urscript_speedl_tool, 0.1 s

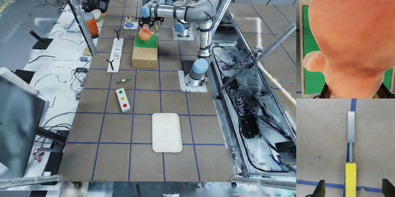R 143 949 1573, 5 100 1, -99 5 -10, 84. L 4 789 1228, 0 100 0, -100 0 -1, 72. Camera 1014, 3 87 48, 100 -3 0

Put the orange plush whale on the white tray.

speedl(in_tool([0.000, 0.000, 0.000, 0.00, 0.00, 0.00]), a=5) # right
rq_move(1) # right
speedl(in_tool([0.001, 0.001, 0.004, 0.00, 0.00, 0.00]), a=5) # left
rq_move(158) # left
